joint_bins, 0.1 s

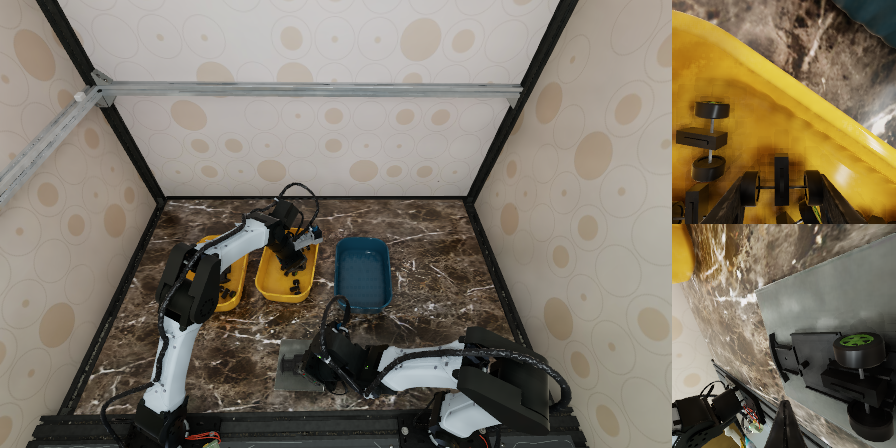R joints 66 84 28 12 -7 88, 129 28 46, 19 71 -68, -26 -63 -73, 0. L joints -26 132 105 -46 12 33, 447 49 28, 17 -32 -93, -87 -49 1, 50. Camera -116 -44 866, 65 -2 -76, -2 -100 2

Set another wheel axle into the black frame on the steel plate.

128 128 128 128 128 128 0 128 128 128 128 128 128 126
